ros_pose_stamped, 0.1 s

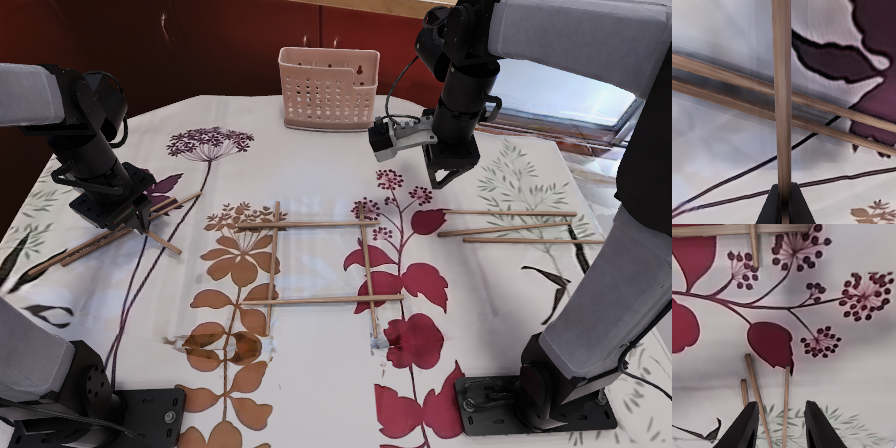R 321 -187 110, 1 0 -100, 100 -3 1, 32. L 280 294 42, -1 0 -100, 84 -54 0, 6. Camera -80 -2 545, 58 -4 -82, -4 -100 2
right_pose: {position: {x: 0.3206, y: -0.1873, z: 0.1102}, orientation: {x: 0.719, y: 0.695, z: 0.005, w: 0.004}}
right_gripper: {position: 0.0324}
left_pose: {position: {x: 0.2798, y: 0.2942, z: 0.0420}, orientation: {x: -0.879, y: -0.477, z: 0.003, w: 0.001}}
left_gripper: {position: 0.0063}

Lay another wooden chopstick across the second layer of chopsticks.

right_pose: {position: {x: 0.3126, y: -0.2370, z: 0.1239}, orientation: {x: 0.712, y: 0.702, z: -0.004, w: 0.004}}
right_gripper: {position: 0.0330}
left_pose: {position: {x: 0.2667, y: 0.2793, z: 0.0944}, orientation: {x: -0.922, y: -0.388, z: -0.002, w: 0.000}}
left_gripper: {position: 0.0000}
